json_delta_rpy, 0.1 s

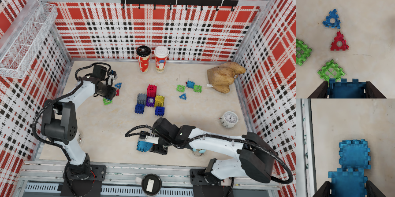R 121 -15 76, 5 54 -84, 99 -11 -1, 49. L 408 225 97, 42 -17 -89, -39 -92 -1, 49. Camera -169 -8 942, 54 2 -84, 4 -100 0

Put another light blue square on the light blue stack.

{"right": {"position": {"x": 3.7, "y": 9.1, "z": -5.0}, "rotation": {"roll": 0.2, "pitch": 0.0, "yaw": 0.1}, "grip": 0.40}, "left": {"grip": 0.40}}
